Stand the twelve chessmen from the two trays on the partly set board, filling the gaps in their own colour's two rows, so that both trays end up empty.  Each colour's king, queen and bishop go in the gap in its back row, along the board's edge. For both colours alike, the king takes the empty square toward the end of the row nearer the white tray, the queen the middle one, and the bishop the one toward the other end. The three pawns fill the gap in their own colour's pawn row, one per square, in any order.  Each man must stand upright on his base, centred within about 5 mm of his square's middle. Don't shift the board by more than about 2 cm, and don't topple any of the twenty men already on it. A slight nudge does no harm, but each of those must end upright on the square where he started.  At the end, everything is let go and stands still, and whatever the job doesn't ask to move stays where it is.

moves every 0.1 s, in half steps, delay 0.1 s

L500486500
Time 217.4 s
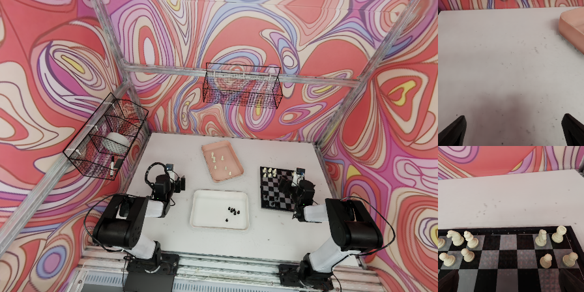C549 R598703374511540591599504487091 L448702376503546589600502496091

L500474500
L500456502
L501440506
L503424508
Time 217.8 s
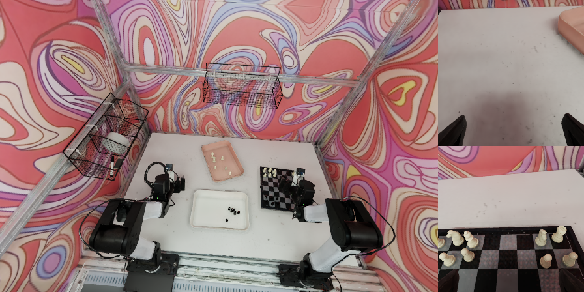C549 R598703374511540591599504487091 L448700375503547588600502496091

L503416508
L531424505490508501500
L560438502478518502500
L584470498468524503500
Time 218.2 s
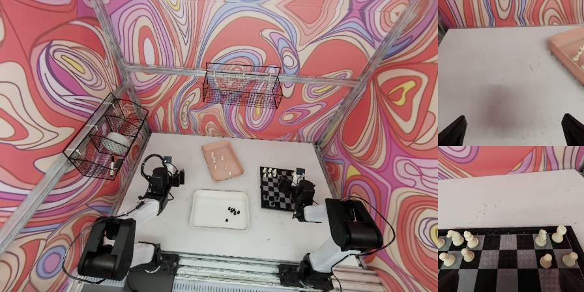C549 R598703374511540591599504487091 L450686378505545589600501493091

L588498492462526504500
L561516486468518503500
L561526488466518505500
L569522490467520507500
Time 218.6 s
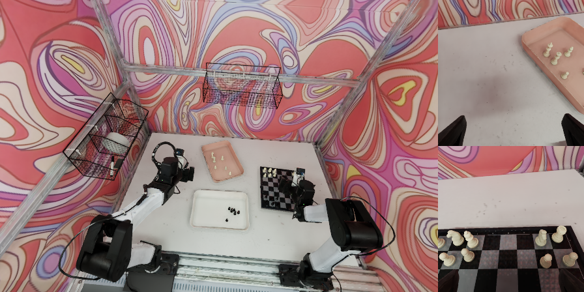C549 R598703374511540591599504487091 L463683378515556581598502481091

L564508496474518504500
L570502498476520504500
L570506496472520507500
L564506496476518506500
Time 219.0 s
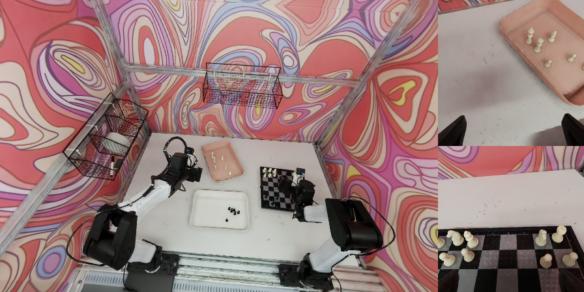C549 R598703374511540591599504487091 L473685378521567571596502471091

L562506494478518506500
L551510489478516506500
L550508493480516506500
L538504495484514503500
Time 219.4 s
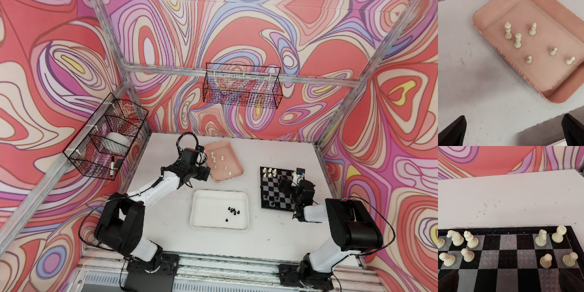C549 R598703374511540591599504487091 L483686378525574562592501462091

L530506493486512503500
L528506493488510503500
L530506495490510505500
L528504495492510505500
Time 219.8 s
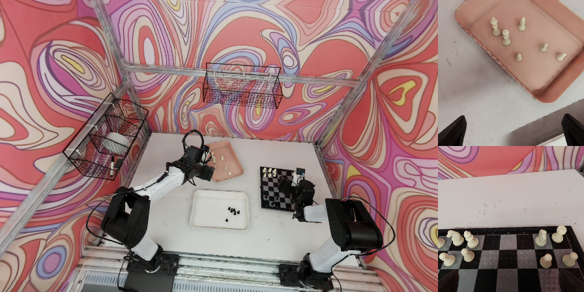C549 R598703374511540591599504487091 L488688377526578556591500458091

L522500498494508503500
L518502498494508503500
L516506499494508503500
L518510498494508503500
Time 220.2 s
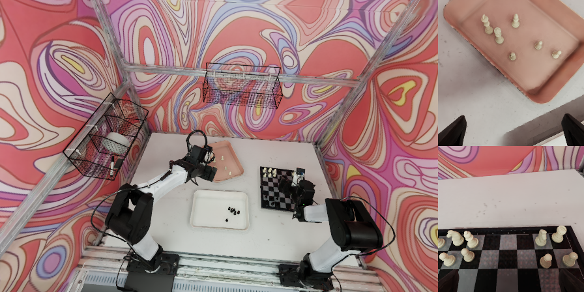C549 R598703374511540591599504487091 L490689377526580554590500456091

L516506499496508502500
L512500499498506502500
L510494501
L508492501
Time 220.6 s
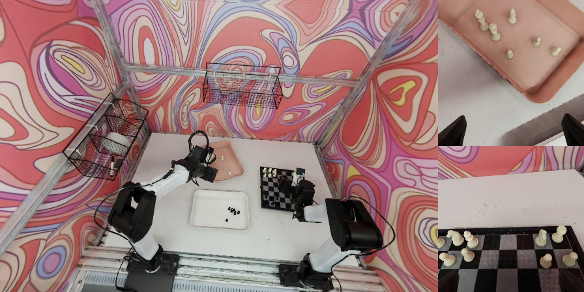C549 R598703374511540591599504487091 L491691377526581552589500455091

L508492501
L508492501
L508494499
L504500498
L502502498
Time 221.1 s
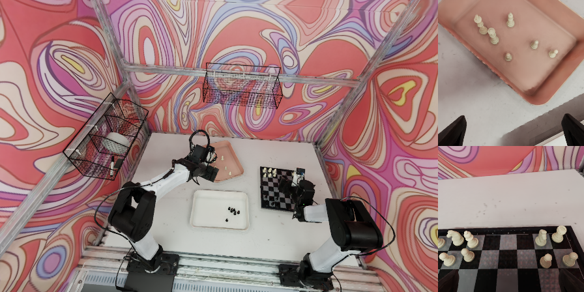C549 R598703374511540591599504487091 L492690377527581552589500453091

hold
hold
hold
hold
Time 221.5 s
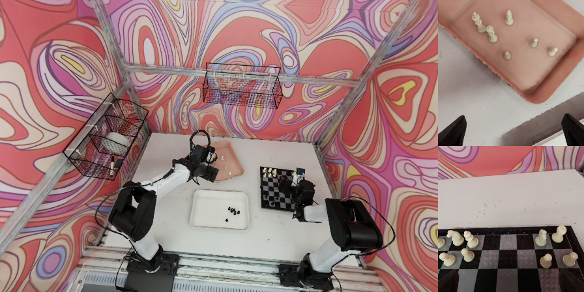C549 R598703374511540591599504487091 L492690377527582551588500453091

R500486500 L501502516500504498495
R500472500 L505504532500510498495
R500452500 L507510556500516498494
R500434504 L504514568500520500494
R497414508 L501510556500518500494
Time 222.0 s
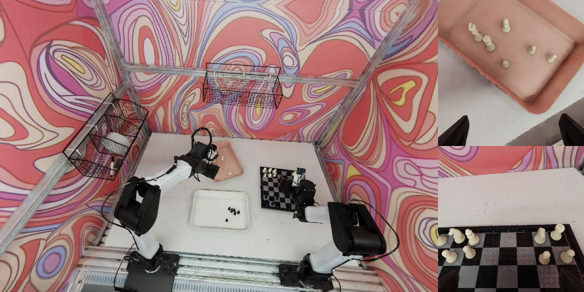C549 R598701372510542590599504487091 L494691382530582549586499448084

R495406507500498500500 L501506536500516500494
R494428505 L501502512500512500494
R469450489488488501500 L503502514500510500494
R441476475476480500500 L500506520500508500494
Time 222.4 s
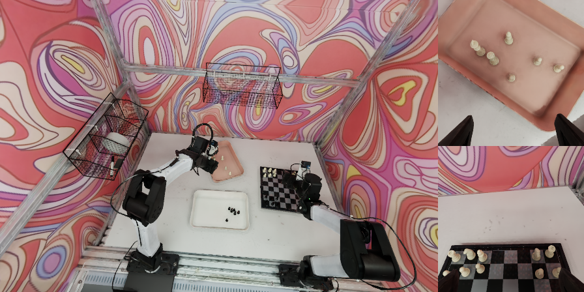C549 R597687373510539592599505487091 L495692388534581547582500442076

R441482475478480500500 L498506520500506500494
R435480474478476498500 L496508520498506500494
R431494468474474496500 L496508522498508500494
R439498471476476498500 L498506522498506498494
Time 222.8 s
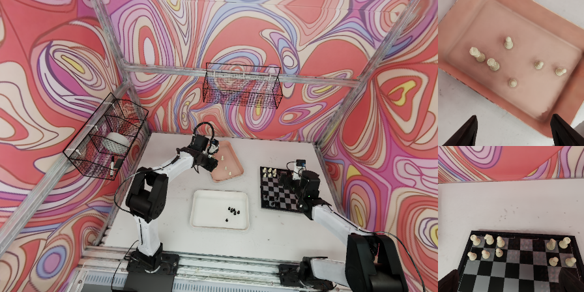C549 R588686369501549587600504496091 L496693391535581546579500439068

R433496468476474496500 L496508522498508498494
R430496464476474496500 L496508522498508498494
R437490470480476496500 L498506518498508500494
R435490468480474496500 L498508520498508500494
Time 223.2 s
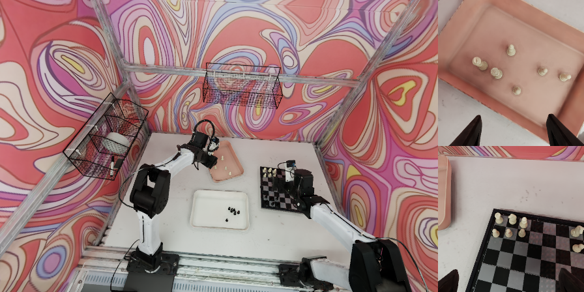C549 R578688364491561579600503509091 L496693396537581545577500436060

R432492464477474494500 L498508520498508500494
R439490469481476494500 L498508518498508498494
R435490466479474492500 L496510520498508498494
R434496464475474490500 L496512522498508498494
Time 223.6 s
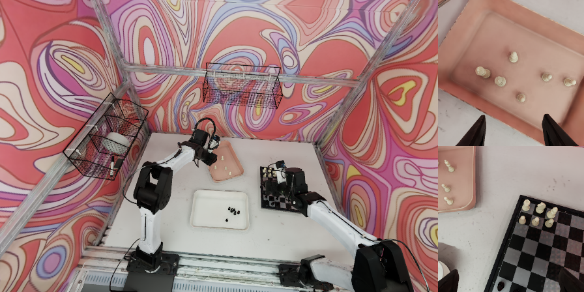C549 R567688359483569570598503521091 L496694399539581543575500433051

R443498469479476492500 L498510518498508500494
R439504466475476490500 L498510518498508500494
R438510460473476486500 L498510520498508500494
R443504465477478488500 L498508518498508498494
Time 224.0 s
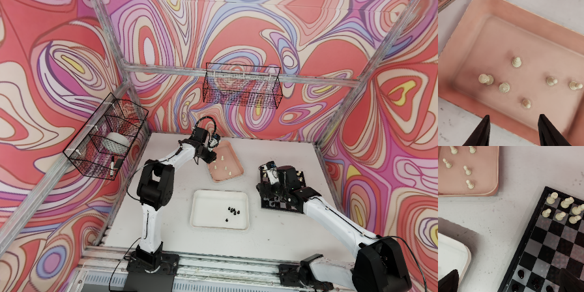C549 R557688354477577560594502533091 L497695403540581542572500430043

R440504463477476486500 L496512520496508498494
R442506459474476484500 L496514520496508498494
R451506466479480486500 L497512516496506498494
R444506461478478484500 L497514516496508498494
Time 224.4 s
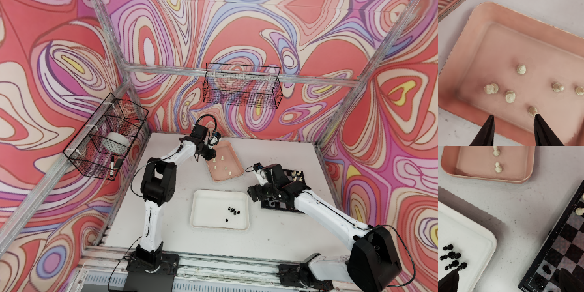C549 R546689349474584548589502545091 L498696407542581541569500428035

R444508457476476482500 L497514516496508498494
R451504464480480484500 L496512516496508498494
R448504461478478482500 L496514516496508500494
R450506456476476478500 L496518516496508500495
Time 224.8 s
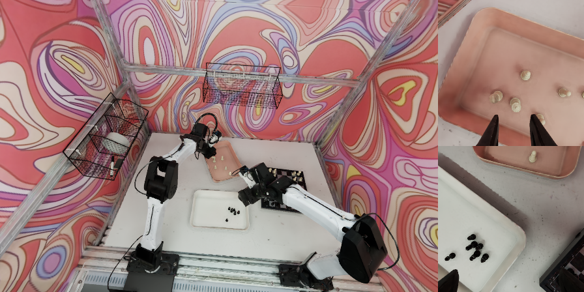C549 R536690344474590536583501556091 L498697410544581539567500425027

R456504464480480480500 L497516514496508498500
R460508461482480480500 L495518513496506498500
R470510463482482480500 L493518511496506498500
R469508467484482479500 L495516511496506498500
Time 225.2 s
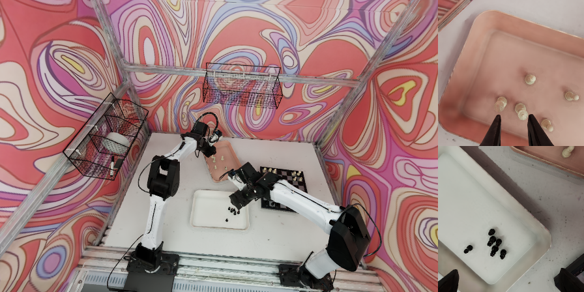C549 R527691340477594526576501565091 L498698413545581538564501423024

R481504474486486483500 L495512507496504498500
R490506475489490485500 L494514503
R494506478491492485500 L494514501
R490508479491490487500 L494514503
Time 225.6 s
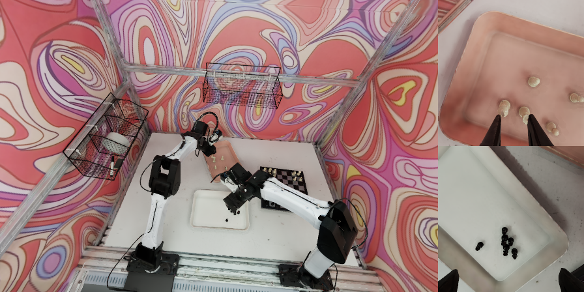C549 R522692337481596519572501569091 L499699415545581537562500422024

R490508481491490487500 L494514503496502498500
R497504484493492489500 L494512503
R499506486495494488500 L494512501
R501508486495494490500 L494510501
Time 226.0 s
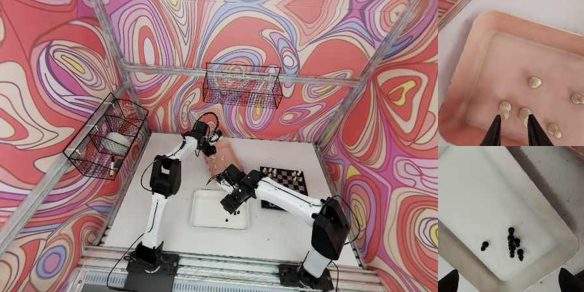C549 R519693335483597516570500572091 L499700415546581536562500421024

R499512488495494490500 L494512501
R501510490495494490500 L494512501
R503506492495496492500 L492510501
R503500494497496492500 L492508501
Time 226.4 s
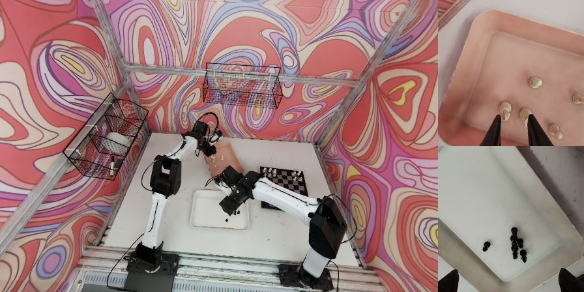C549 R518695334484598515569500573091 L499701415545582536562500421024

R505496493497496494500 L492506501
R505496493497496494500 L494506501
R505498493497496494500 L498506498
R505500493497498494500 L502504498
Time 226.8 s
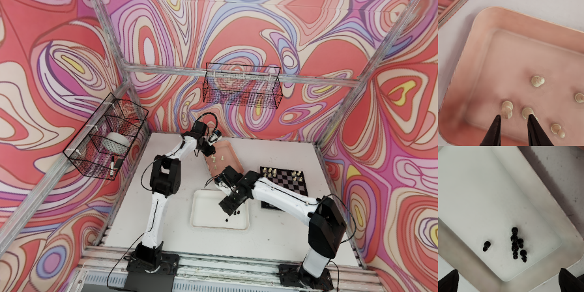C549 R518695334485598514568500573091 L498701416546582535562499421024

R506500495
R506502495
hold
hold
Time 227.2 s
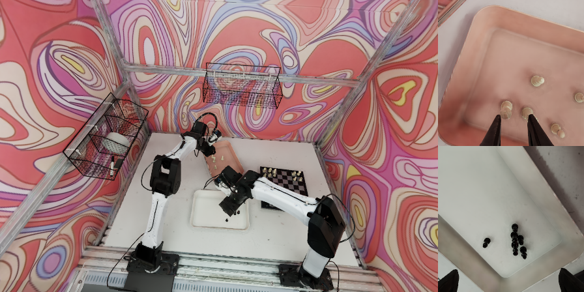C549 R519695334487598513567499574091 L498702416546581535562499421024

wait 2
L499510508
L496520518
L497518516
L495522511
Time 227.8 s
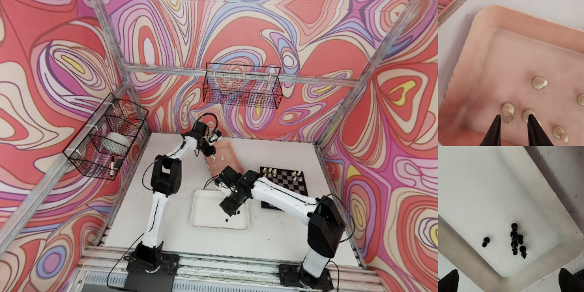C549 R519695334487598513567499574091 L498703417546582535562499421024

L494518505
L497516506
L497516506
L496522504
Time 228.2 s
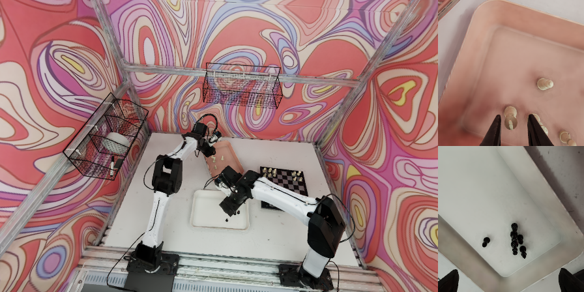C549 R519695334487598513567499574091 L498706418546582534562498421024

L496526502
L496526500
L496528498
L494528499
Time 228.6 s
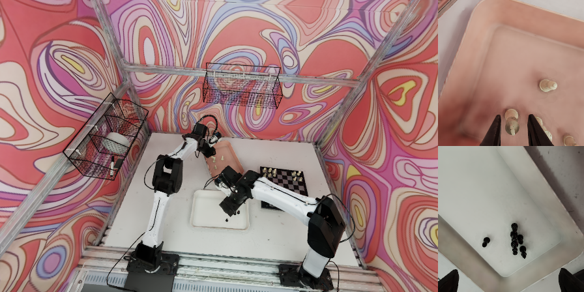C549 R519695334487598513567499574091 L498707418546582535562499421024

L494522501
L496518500
L496514500
L496512500
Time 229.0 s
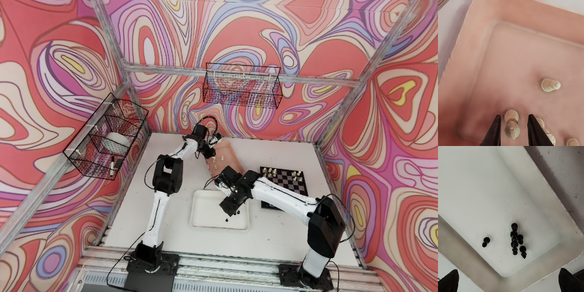C549 R519695334487598513567499574091 L498709418546582535562499421024

L496512498
L496512498
L496512498
L496506500
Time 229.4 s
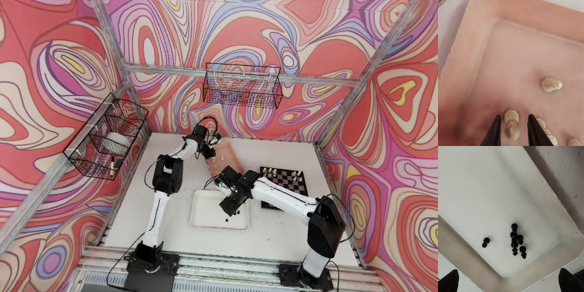C549 R519695334487598513567499574091 L498710418546582535562498421024

hold
hold
hold
hold
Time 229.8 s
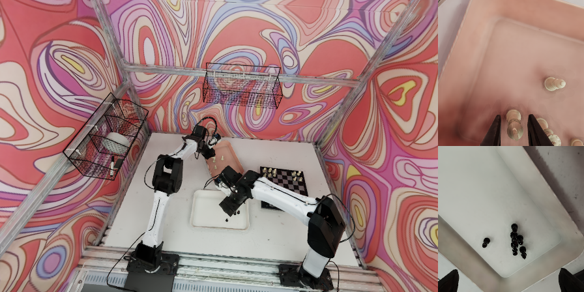C549 R519695334487598513567499574091 L497710418546581535562499421024

R504502500500494500495
R508504497502490502495
R518508496505478506494
R530512493505468508494
R534502495509460513494
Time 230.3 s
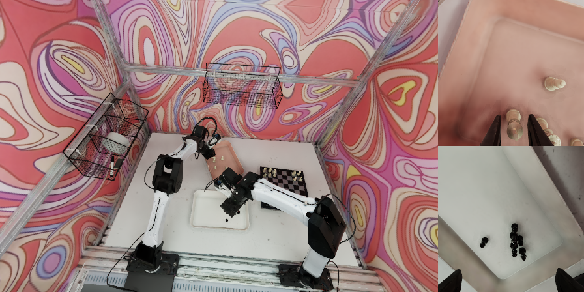C549 R520697333487598513563498578083 L497711418546581535562499421024

R532494501512454519494
R528498499510452519494
R522504498508452519494
R510502499505462516494
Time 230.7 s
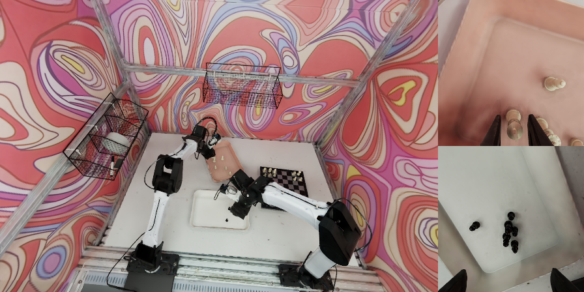C549 R527700332480597512547499588075 L497711418546581535562499421024

R504504498505470514494
R500502498505476514494
R504506496503480514494
R506504497503484512494
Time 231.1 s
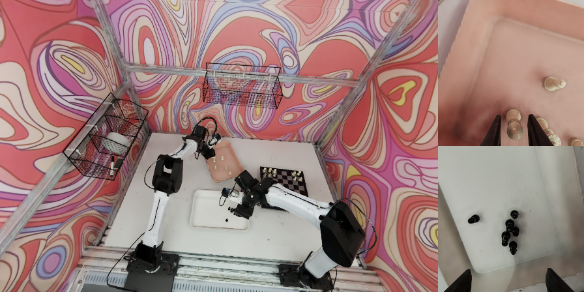C549 R529703332475596510534499594066 L497711418546581535562499421024

R502502500503488510494
R500502500503490510494
R500504500501492510494
R502504498501494508494
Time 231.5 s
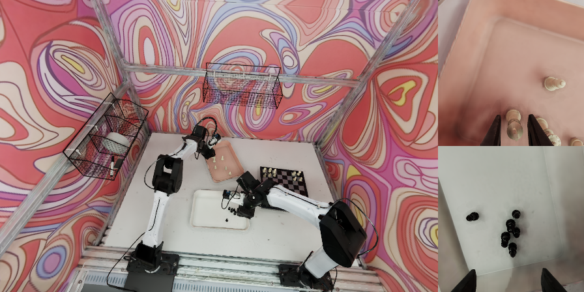C549 R529705332472596510529499596057 L497711418546581535562499421024

R500500498501496508494
R500496498499498506494
R500494498499498506494
R500494496499498506494
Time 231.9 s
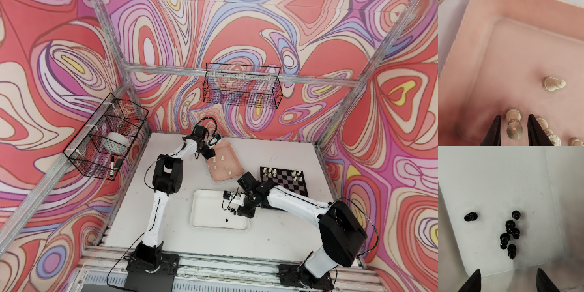C549 R529706332471595510528498596048 L497711418546581535562499421024

R500494498499498506494
R502494498498500504494
R502494498498500504494
R502496498500500502494
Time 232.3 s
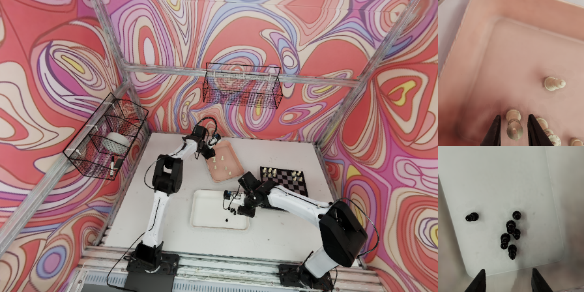C549 R529705332470595509528499596040 L497711418546581535562499421024

R502498496500500500494
R500502498500500500494
R500502500500500500494
R500502500500500500494
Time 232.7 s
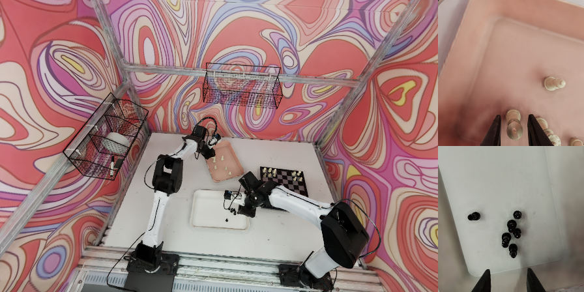C549 R529705332469595509528500596031 L497711418546581535562499421024

R500500500500500500494
R500500500500500500494
R500500500500500500494
R500500500500500500495
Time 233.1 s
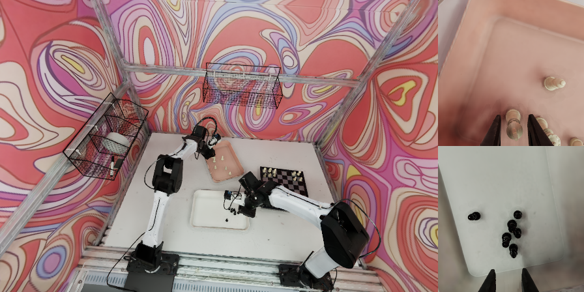C549 R529705332469595509528500596022 L497711418546582535562499421024

hold
hold
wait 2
R497514506
R493526511
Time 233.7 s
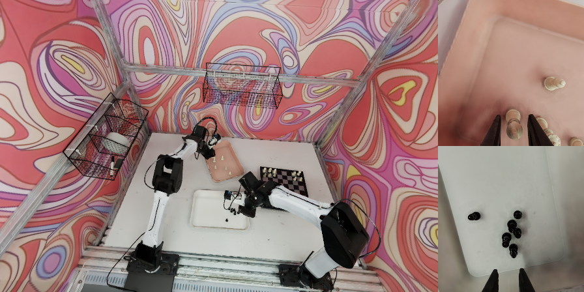C549 R529705332469595509528500596019 L497711418546582535562499421024

R495526511
R497536508
R498540504
R500540502
